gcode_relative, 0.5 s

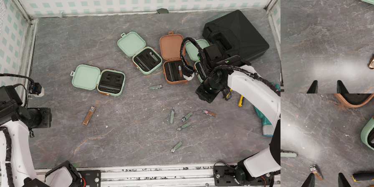R 290 -190 76, 8 4 -100, 75 -66 3, 33. L 215 394 102, 33 0 -94, -1 -100 0, 28. Camera -20 47 880, 37 1 -93, -3 -100 -2

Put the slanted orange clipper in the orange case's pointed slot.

T1 G91 G1 X-34.2 Y-17.2 Z-25.1 A-1.7 B2.8 C12.5 S33.3
T2 G91 G1 X0.0 Y0.0 Z0.0 A0.0 B0.0 C0.0 S27.7
